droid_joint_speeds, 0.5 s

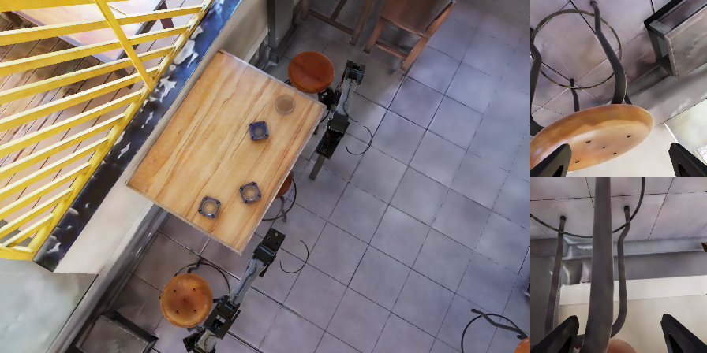R joints -78 185 88 13 -42 104, 182 -610 -355, 67 6 -74, -1 100 7, 78. L joints 87 169 114 -28 27 -62, 104 800 -223, 46 8 -88, 47 82 32, 91. Camera -44 398 1789, 12 -21 -97, -86 -50 0

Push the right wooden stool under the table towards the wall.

[0.03, 0.05, 0.06, 0.00, 0.00, 0.04, 0.15, 0.00, 0.00, 0.00, 0.00, 0.00, 0.00, 0.00]
